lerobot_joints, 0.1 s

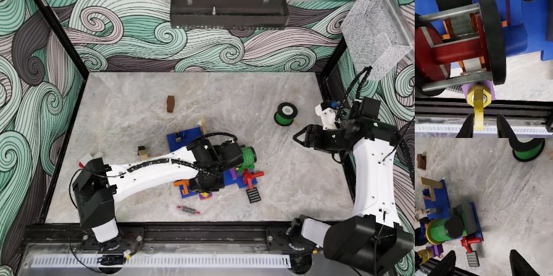R joints -19 73 69 -69 -32 -9, 269 -307 221, 42 41 -81, 0 -89 -45, 58. L joints -64 104 86 -71 1 -69, 143 -5 129, 1 -3 -100, 7 -100 3, 27. Camera -90 0 890, 48 -1 -88, 0 -100 1
{"right_j1.pos": -19.4, "right_j2.pos": 73.0, "right_j3.pos": 69.1, "right_j4.pos": -68.9, "right_j5.pos": -31.6, "right_j6.pos": -8.6, "right_grip.pos": 62, "left_j1.pos": -63.7, "left_j2.pos": 103.7, "left_j3.pos": 86.0, "left_j4.pos": -70.7, "left_j5.pos": 0.8, "left_j6.pos": -69.1, "left_grip.pos": 28}

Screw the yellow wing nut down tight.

{"right_j1.pos": -19.4, "right_j2.pos": 73.0, "right_j3.pos": 69.1, "right_j4.pos": -68.9, "right_j5.pos": -31.6, "right_j6.pos": -8.6, "right_grip.pos": 62, "left_j1.pos": -63.8, "left_j2.pos": 103.7, "left_j3.pos": 82.8, "left_j4.pos": -68.3, "left_j5.pos": 0.3, "left_j6.pos": -69.2, "left_grip.pos": 30}
